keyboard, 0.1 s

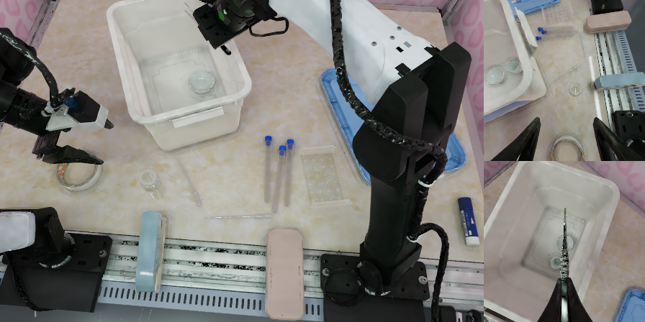R -50 468 482, -37 84 39, 76 3 65, 8. L -247 528 287, 66 75 -3, -11 6 -99, 68. Camera 700, 0 90 43, 100 0 0

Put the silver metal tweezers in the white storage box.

R> x8 L> d2 f11 s1 q1 x1
